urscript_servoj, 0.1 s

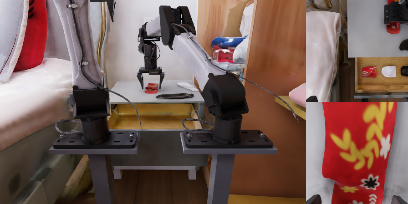R joints 24 150 139 -78 0 25, 461 41 345, 0 1 -100, -3 -100 -1, 78. L joints 12 76 99 -85 7 12, 270 201 638, 47 -1 -88, -3 -100 0, 91. Camera -409 -1 594, 93 4 -35, 3 -100 -3
servoj([0.4115, 2.6182, 2.4278, -1.3657, 0.0062, 0.4318]) # right
rq_move(38) # right
servoj([0.2179, 1.3222, 1.7234, -1.4837, 0.1241, 0.2163]) # left
rq_move(2) # left

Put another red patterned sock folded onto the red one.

servoj([0.4120, 2.6162, 2.4215, -1.3652, 0.0062, 0.4263]) # right
rq_move(1) # left
